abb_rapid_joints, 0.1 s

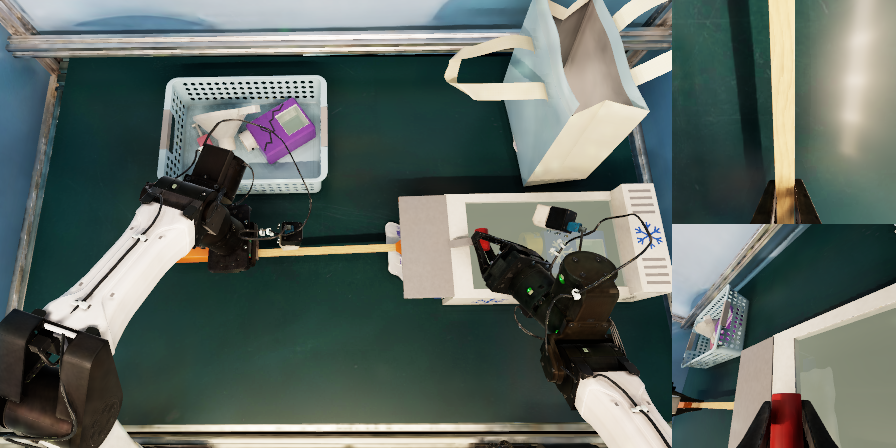R joints 2 73 25 17 -25 36, 345 -228 114, 77 44 -47, 1 -74 -67, 20. L joints -17 114 82 -55 15 70, 345 152 49, -3 -24 -97, -100 -2 4, 12. Camera 150 -1 853, 29 1 -96, 0 -100 -1
T_ROB_R: MoveAbsJ [2.0,72.5,24.5,16.7,-25.3,35.6], vmax, fine, tool0;
T_ROB_R: g_MoveTo 19.9;
T_ROB_L: MoveAbsJ [-17.0,113.7,81.5,-54.8,14.7,69.9], vmax, fine, tool0;
T_ROB_L: g_MoveTo 11.9;

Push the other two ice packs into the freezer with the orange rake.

T_ROB_R: MoveAbsJ [1.3,73.2,24.7,16.4,-26.5,36.3], vmax, fine, tool0;
T_ROB_R: g_MoveTo 0.0;
T_ROB_L: MoveAbsJ [-16.5,112.7,82.2,-54.1,16.7,71.0], vmax, fine, tool0;
T_ROB_L: g_MoveTo 0.0;
